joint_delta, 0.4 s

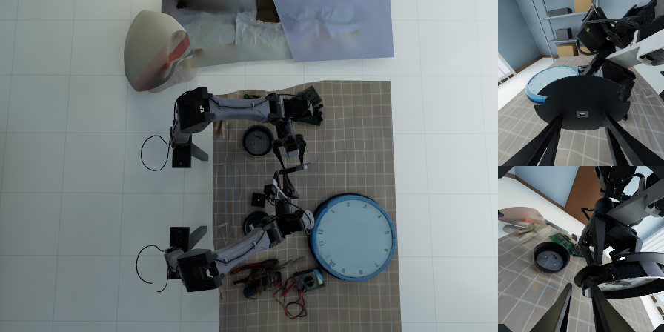R joints 21 118 85 -8 -67 -71, 403 90 179, -5 97 -25, 85 17 50, 29. L joints 8 113 88 -40 73 70, 439 130 204, 25 -93 -28, -97 -23 -9, 62. Camera 291 49 1027, 0 8 -100, 100 0 0

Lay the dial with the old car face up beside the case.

R502498498504503506471 L500500502494500503483
